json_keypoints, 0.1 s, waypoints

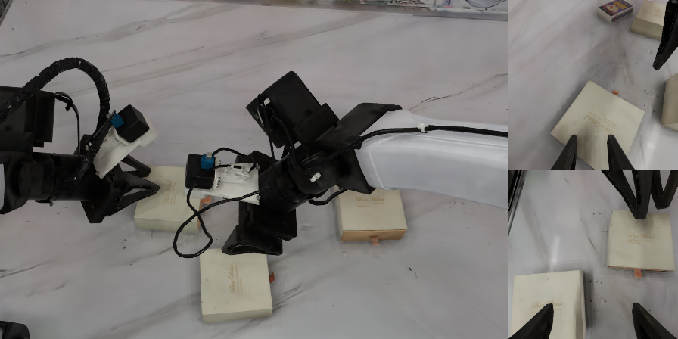R 217 61 85, -6 60 -80, 100 9 0, 78. L 275 189 76, 42 -66 -62, -84 -55 2, 31. Camera -111 9 707, 55 4 -83, 8 -100 1
{"right": {"points": [224.2, -11.1, 180.3, 168.7, 56.5, 84.6, 266.0, 65.3, 84.4]}, "left": {"points": [225.3, 268.9, 150.4, 253.9, 175.4, 76.3, 296.4, 203.1, 75.1]}}

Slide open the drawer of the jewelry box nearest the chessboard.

{"right": {"points": [263.6, -5.1, 166.2, 212.8, 71.3, 76.5, 303.3, 76.2, 75.2]}, "left": {"points": [224.3, 267.8, 150.8, 254.1, 175.3, 76.1, 296.1, 203.1, 75.4]}}
